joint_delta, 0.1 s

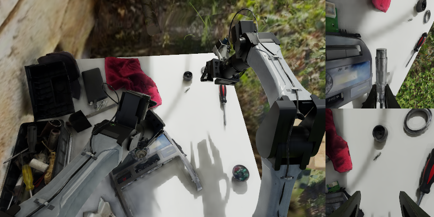R joints -8 131 121 -65 -23 2, 508 -236 123, 29 35 -89, -7 -92 -38, 59. L joints -30 100 69 -25 15 -63, 356 -25 117, 33 -49 -81, 38 -72 59, 13. Camera 89 9 723, 48 -8 -87, -17 -99 0

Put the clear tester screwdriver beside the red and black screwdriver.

R524485509448310497501 L563594580573690632487
